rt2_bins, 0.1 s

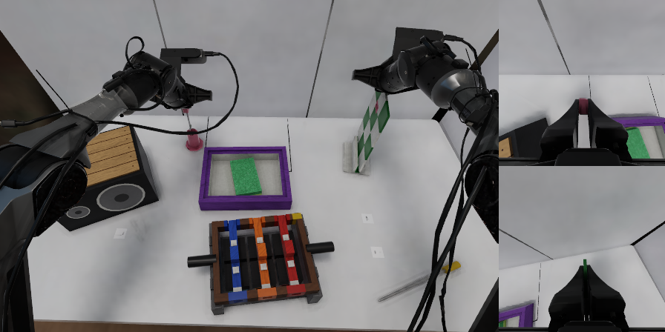R 575 -324 217, 70 -14 -70, -19 -98 0, 5. L 568 159 165, 61 -1 -79, -2 -100 0, 13. Camera 3 -16 637, 61 1 -79, 1 -100 0

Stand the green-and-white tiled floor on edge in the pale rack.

0 128 128 127 128 128 128 255 128 128 128 128 128 128 255
